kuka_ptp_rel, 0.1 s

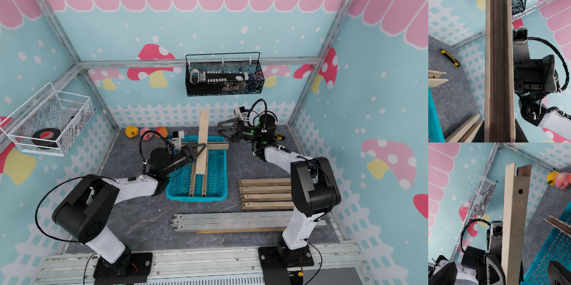R joints 10 103 67 42 -66 70, 425 -76 288, 25 97 3, 41 -8 -91, 84. L joints -30 97 45 59 29 -69, 367 -1 242, 51 -86 9, -38 -13 91, 19. Camera -90 -22 795, 65 -3 -76, -4 -100 1

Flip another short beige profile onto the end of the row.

R: PTP_REL {A1 0.31, A2 0.28, A3 0.29, A4 0.94, A5 0.58, A6 1.54}
R: GRIP(84.7)
L: PTP_REL {A1 -0.39, A2 0.08, A3 -0.07, A4 -0.04, A5 -0.79, A6 -0.88}
L: GRIP(0.0)
